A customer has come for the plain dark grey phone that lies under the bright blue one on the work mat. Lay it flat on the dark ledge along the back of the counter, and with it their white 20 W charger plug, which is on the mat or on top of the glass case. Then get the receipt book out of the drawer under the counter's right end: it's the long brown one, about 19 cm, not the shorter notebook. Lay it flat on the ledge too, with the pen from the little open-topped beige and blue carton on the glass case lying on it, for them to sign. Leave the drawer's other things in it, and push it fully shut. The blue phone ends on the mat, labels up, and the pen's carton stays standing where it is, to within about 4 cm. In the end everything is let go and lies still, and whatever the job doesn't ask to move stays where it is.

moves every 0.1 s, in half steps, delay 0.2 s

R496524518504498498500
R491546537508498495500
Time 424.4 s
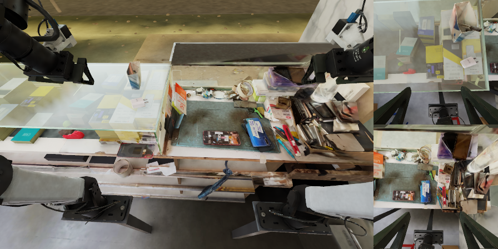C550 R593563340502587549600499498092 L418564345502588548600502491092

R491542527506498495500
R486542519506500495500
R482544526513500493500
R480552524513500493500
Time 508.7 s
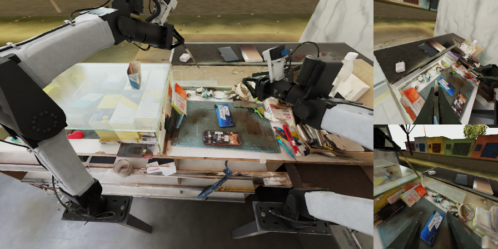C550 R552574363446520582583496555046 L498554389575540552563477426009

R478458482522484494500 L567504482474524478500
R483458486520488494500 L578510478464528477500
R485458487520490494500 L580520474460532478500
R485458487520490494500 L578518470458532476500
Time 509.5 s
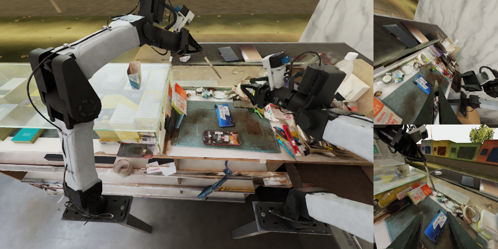C550 R549574358441517579579493560046 L515562388590537520540441429009

R487458489520490494500 L543504466471524487500
R489462491518492496500 L539500468475522486500
R491470495512494497500 L539500468475522486500
R494478497506496499500 L533502471479518490500
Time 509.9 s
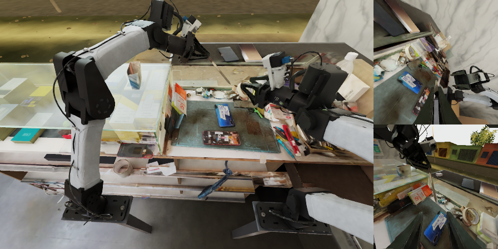C550 R549573358440516579578491562046 L521565386594534505530428438009

R496482500 L532500473483516492500
R498482500 L530498473485516493500
R498482500 L530500475483516494500
R498482502 L530504475483516494500
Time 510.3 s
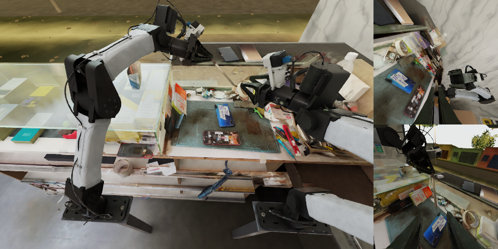C550 R548571357438514578577488563046 L524567384596529495522420445009

R498482502 L528508475483516494500
R498482502 L526504475485514495500
R500482502 L522498478491510495500
R500482502 L518494480498508496500
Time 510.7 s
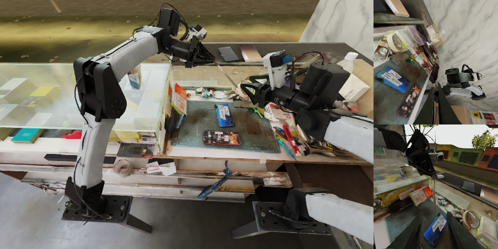C550 R548571357438514577576488563046 L527568382596526487517414452009

R500482502 L516494482500506496500
R500482502 L514498483498506498500
R500482502 L514498483498506498500
R500486502 L514498483
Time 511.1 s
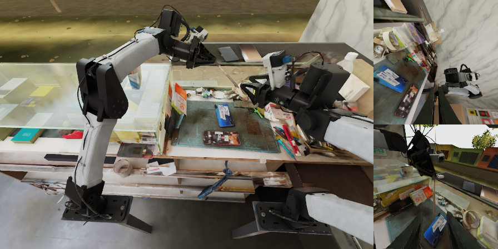C550 R548571357438513577576488563046 L527568382596525485515413453009

R500490500 L515500485
R500496500 L515500485
L515500485
L515500485
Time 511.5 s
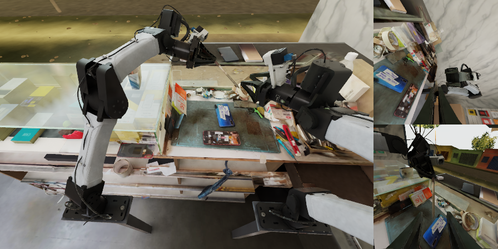C550 R548570357438512577576487563046 L527568381596524485515413454009

L515500485
L515500485
L513500487
L507500491
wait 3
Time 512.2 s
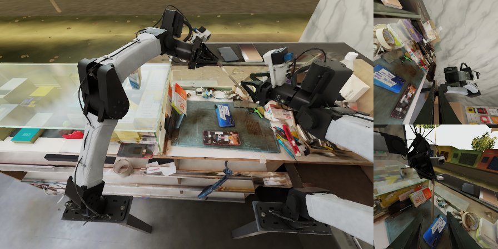C550 R548569357438512577576487563046 L529568379596524482513412454009

R489508511
R478518522
R475526533
R481534536496506498500
R489530533496508498500
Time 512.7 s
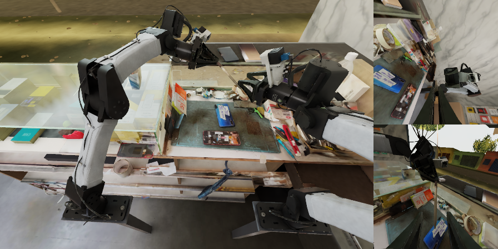C550 R544569358435511576574486565046 L529568379596524482513412454009

R496520524498508500500
R498518522498508500500
R498518520498508500500
R496522522496506500500
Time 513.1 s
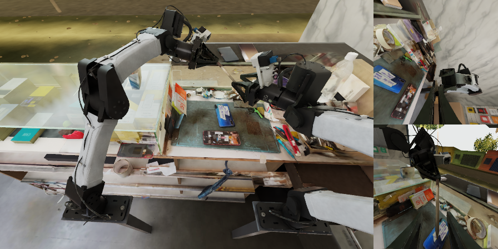C550 R541572361436511576574485565046 L529568380596524482513412454009

R496522522496506500500
R496522522496506500500
R496518520496506500500
R500514518496506500500
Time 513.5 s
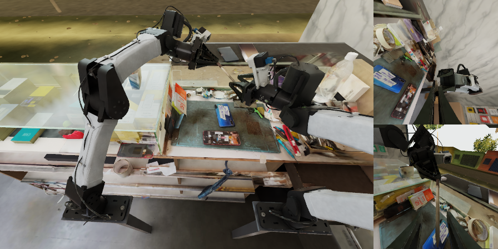C550 R540574363436512576574485565046 L529568379595524482513412454009

R503510514498506500500
R505510512498506502500
R505510512
R505514510496504500500
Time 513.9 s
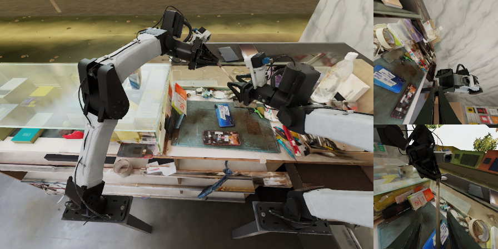C550 R539575364436512576575485565046 L529568379595524482513412454009

R505516510494504501500
R505514510494504501500
R505514510496504500500
R503516510496504500500
R505516510494504501500
R505516510494504501500
R505514510496504500500
R505514508496504500500
R503520512496504500500
R501526514494504501500
R502532516494504501500
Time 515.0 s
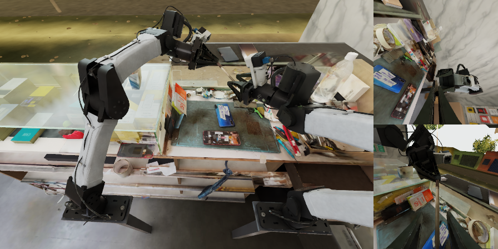C550 R539574364436511576575484565046 L529568379595524482513412454009

R501528512494504501500
R503524510496504500500
R505522508496504500500
R505522508494506501500
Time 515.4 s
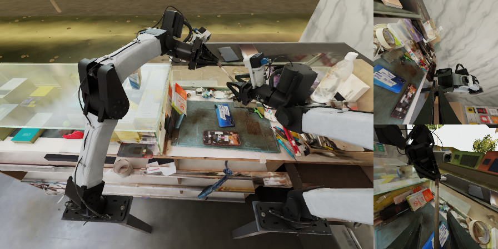C550 R538575365436511576575484565046 L529568379595524482513412454009

R505524506494506501495
R505524506494506501495
R505524506494504501490
R505524506492504501490
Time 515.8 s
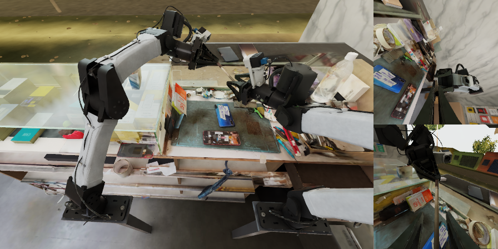C550 R538575365436511577575484564042 L529568379595524482513412454009

R505524506492504501490
R505524506494504501490
R505524506494504501490
R505524506494504501490
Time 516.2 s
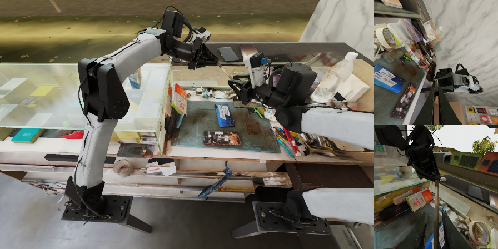C550 R538575365437511577575484564028 L529568379595524482513412454009

R505524506492504501490
R505524506492504501491
R505524506494504501493
R505524506494504501495
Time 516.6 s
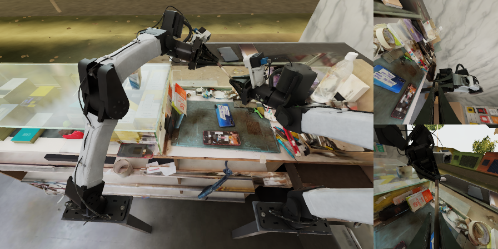C550 R538575365437511577575484564013 L529568379595524482513412454009

R502524504492502501495
R502524504492502501495
R502524504494502501495
R502524504494502501505
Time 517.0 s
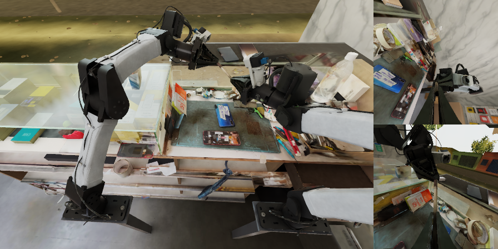C550 R539575366438511577576484563007 L529568379595524482513412454009

R502524504492502501500
R502524504494502501500
R502524504494502501500
R502524504492502501500
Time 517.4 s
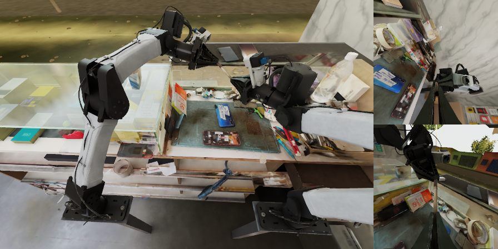C550 R539575366438511577576484563007 L529568379595524482513412454009

R502524504494502501500
R502524504494502501500
R502524504494502501500
R502524504494502501500
R502524504494502501500
R504524502492502501500
R504524502492502501500
R504522500492502501500
R504522500492502501500
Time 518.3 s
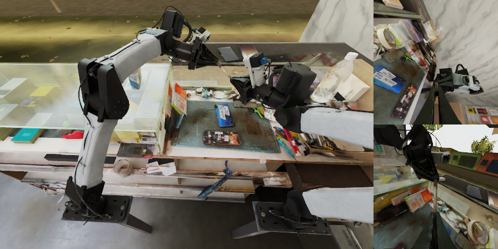C550 R539575366438510577576484563007 L529568380596524483514412454009

R504522500492502501500
R504522500492502501500
R504522500492502501500 L502498498500500500532
R502522500492502501500 L502498498500500500532
R502516500 L502498498500500500516
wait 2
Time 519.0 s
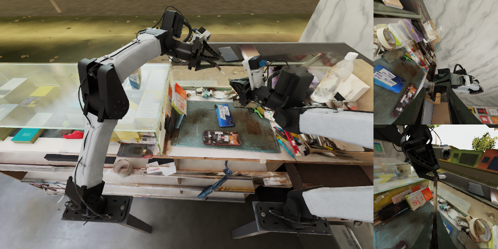C550 R539578366438513577576487564007 L529568380596524482513412454040

hold
L476486504
L452474507
R518472496 L429450509516496502540
R531448491500504498500 L411430517532488503540
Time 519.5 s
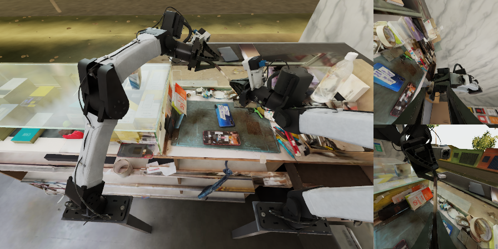C550 R539578366438513577576487564007 L528569378595525481515411457040

R532422519504508502500 L423434515543486504530
R527392554512512503500 L444440507545484508513
R525402574510514503500 L460456502541484512506
R520442558504512502500 L472486505527486513500
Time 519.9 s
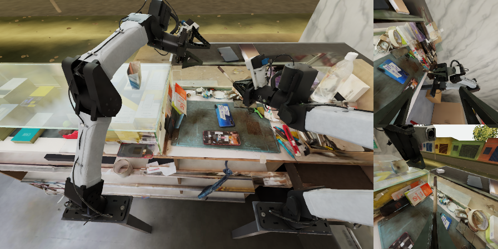C550 R542577367441519578578491562007 L517560379595528488519415451089

R524456562500514502500 L475506510522484516500
R527454572498516502500 L473514513520482518500
R532442587500520502500 L471506509524480518500
R528448564504516502500 L477496508523484514500
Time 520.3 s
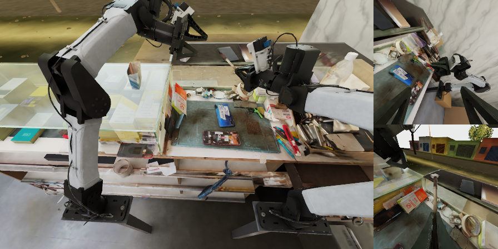C550 R544571376445521581581492558007 L514554377594533497525424441092

R530452563502516502500 L473490507525484514500
R533454571500518502500 L469494507526482516500
R538452587500520502500 L464498505528480517500
R532456563502516502500 L471500509521484514500
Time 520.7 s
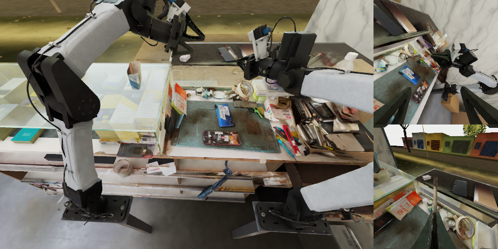C550 R548568387451524584585495552007 L510553377592538507533431435092

R534460563502518502500 L469500507524482516500
R537460571500520502500 L467504507524480518500
R544460586498522502500 L460504504526478520500
R538466563500518502500 L471502507522484516500
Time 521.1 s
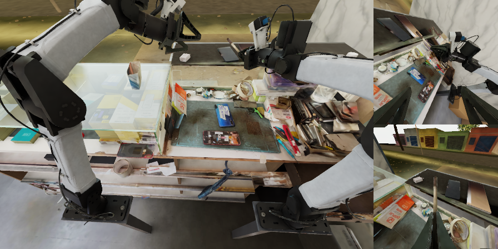C550 R551566397457527586589497546007 L507550376590541517540439431092

R540466562502518500500 L468500503522484516500
R543468568500520500500 L464506501524480518500
R550468580500522500500 L460508500524478520500
R558478581498524500500 L453502494526476522500
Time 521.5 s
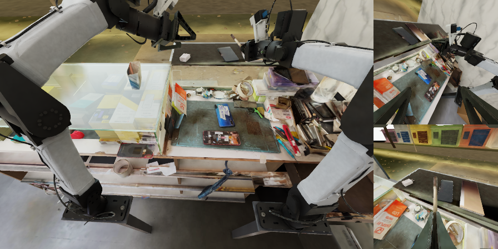C550 R555566407465532588593499538007 L502548374586543528549449429092

R562482580498526500500 L449502495528476521500
R557480573500524500500 L449506497526476522500
R559486569500526500500 L445510497526474522500
R563490568500526500500 L441514496526472524500
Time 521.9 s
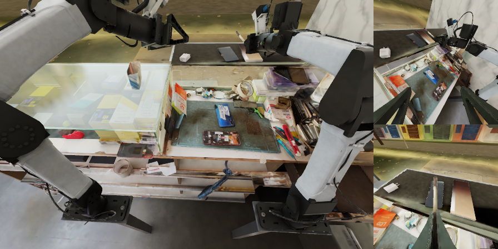C550 R563567421476538589596500526007 L494547371578545543560463429092

R560490561500524500500 L447514497522474522500
R566500558498526500500 L441514496524474524500
R570506558498528500500 L435516494524472524500
R561502550500524500500 L441520496520474524500
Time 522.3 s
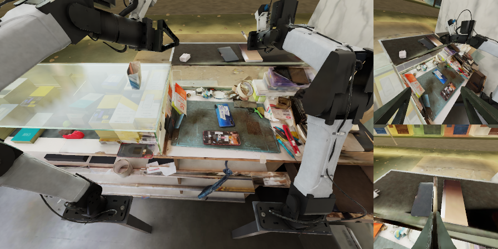C550 R570569430485542590599501516007 L487546367571544555569475432092

R557516547500522500500 L433518492522470524500
R553524545502520498500 L425522489525466526500
R539514534502514498500 L439524496518472522500
R531522527502510500500 L466538519506480522500
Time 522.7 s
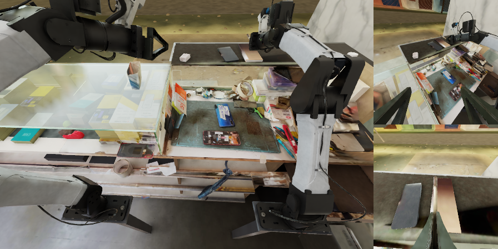C550 R578575439496546588600501504007 L477546363560540570578490438092

R523516526504506500500 L492556539494488519500
R519512526506504499500 L502574544486492517500
R516506523506504499500 L504568540485494515500
R516504519506504499500 L501550530491494513500
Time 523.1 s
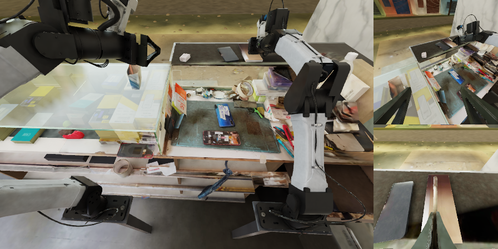C550 R581582443500549587600500500007 L472548362552539576583498444092

R516498517506504499500 L498534522495494511500
R514496517508502499500 L498532518495494511500
R513494515506502499500 L498532518495496511500
R513498513 L498530518495496511500
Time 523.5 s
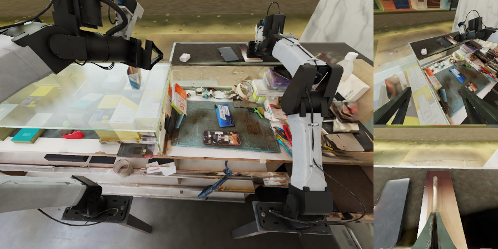C550 R581587445501551586600500499007 L473551364551543575583498445092

R513502511 L498530518495496511500
R513504509502502500500 L498530518495496511500
R513510509 L498530518495496509500
R513514507 L498530518495496509500
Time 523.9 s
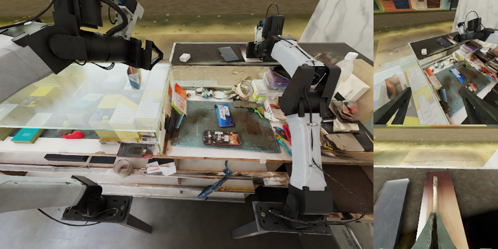C550 R581588445501550587600500499007 L473551364551543575583498445092

R515508507 L497526514497496508500
R513502507 L497520512497496506500
R513502505 L497520512497496506500
R515502507 L497520510497496506500
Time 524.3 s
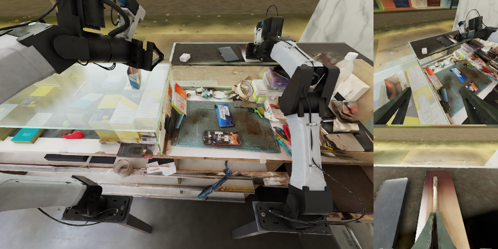C550 R581589446501550586600500499007 L473553365550544575584499445092

R513504505 L497520510497496506500
R515502505 L499520510497496506500
R513504505 L499520510497498506500
R513502505 L499520510497498506500
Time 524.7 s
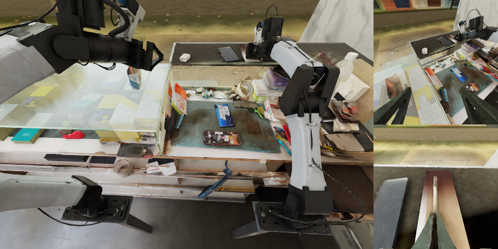C550 R581589446501550586600500499007 L473553365549544575584499446092

R515502505 L499520510497498506500
R515502505 L497520510497498506500
R513502505 L497520510497498506500
R513502505 L497520510497496506500
R513502505 L497520510496496504500
R513502505502502500523 L497520510496496504500
R513502505502502500523 L499520510496498504500
R513504505500502500513 L499520510496498504500
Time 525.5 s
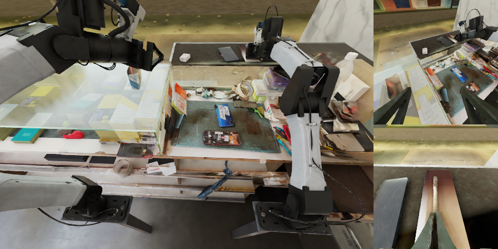C550 R582589446501550587600500499012 L473553365549544575584500445092

R510506503 L497520510496496504500
R504502504 L497520510496496504500
L497520510496496504500
L497520510496496504500
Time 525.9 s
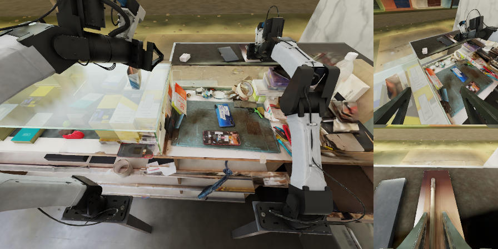C550 R583589446501550587600500498029 L473553365549544575584500445092

L499520510496498504500
R502498504 L499518510496498504500
L497518510496496504500
L497518510496496504500
L497518510496496504500
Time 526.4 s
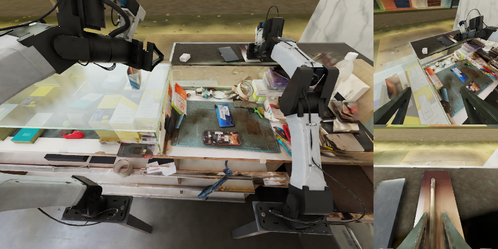C550 R583589447501550587600500498029 L473553365549544575584500445092

L497518510496496504500
L499518510496498504500
L499518510496498504500
L497518510496496504500
